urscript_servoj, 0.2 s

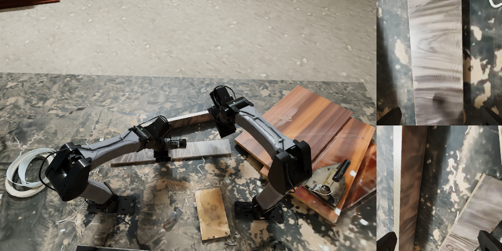R joints 30 96 83 -56 8 91, 345 -139 147, 36 6 -93, -82 -45 -34, 92. L joints -41 87 54 -35 8 43, 239 83 66, 19 -33 -92, -98 -10 -17, 88. Camera -116 -23 897, 51 2 -86, 4 -100 0
servoj([0.5194, 1.6816, 1.4525, -0.9772, 0.1362, 1.5800]) # right
rq_move(0) # right
servoj([-0.7192, 1.5137, 0.9373, -0.6059, 0.1361, 0.7555]) # left
rq_move(11) # left

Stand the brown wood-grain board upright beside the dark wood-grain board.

rq_move(2) # right
servoj([-0.7252, 1.5034, 0.9279, -0.5731, 0.0991, 0.7447]) # left
